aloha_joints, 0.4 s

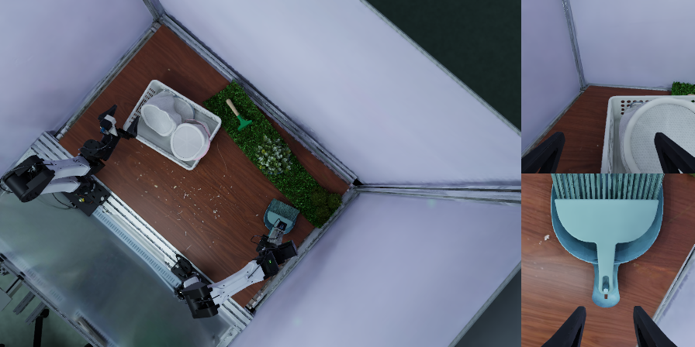R joints -24 107 82 -58 -6 -39, 344 -442 85, 15 5 -99, 27 -96 0, 51. L joints -6 84 10 72 -19 3, 350 328 152, 97 24 -4, 24 -97 -6, 93. Camera 482 -261 1391, 3 3 -100, 66 -75 0
[-0.097, 1.466, 0.167, 1.249, -0.330, 0.056, 1.00, -0.427, 1.863, 1.431, -1.018, -0.106, -0.687, 0.54]

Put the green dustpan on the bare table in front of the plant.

[-0.097, 1.466, 0.167, 1.249, -0.330, 0.056, 1.00, -0.404, 1.936, 1.313, -0.819, -0.099, -0.600, 0.54]
